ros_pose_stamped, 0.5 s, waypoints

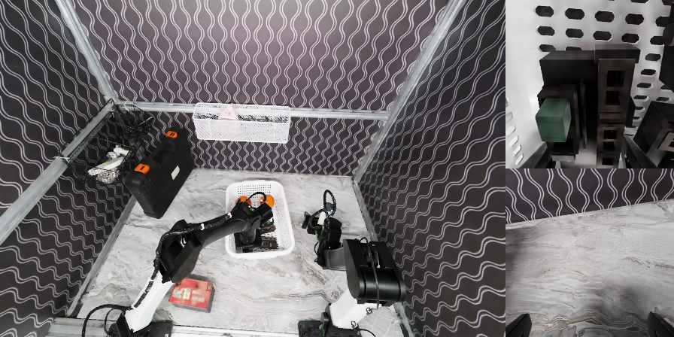R 398 -337 79, 92 -6 -39, -12 -98 -13, 94. L 285 -38 28, -2 2 -100, 15 -99 -2, 53. Camera -74 -43 884, 68 -2 -73, -1 -100 1
right_pose: {position: {x: 0.3977, y: -0.3374, z: 0.0794}, orientation: {x: -0.829, y: 0.086, z: -0.553, w: 0.019}}
right_gripper: {position: 0.0936}
left_pose: {position: {x: 0.2852, y: -0.0377, z: 0.0280}, orientation: {x: -0.997, y: -0.076, z: 0.010, w: 0.009}}
left_gripper: {position: 0.0526}

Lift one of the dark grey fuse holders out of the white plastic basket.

left_pose: {position: {x: 0.2884, y: -0.0371, z: 0.0268}, orientation: {x: -0.997, y: -0.074, z: 0.003, w: 0.005}}
left_gripper: {position: 0.0524}
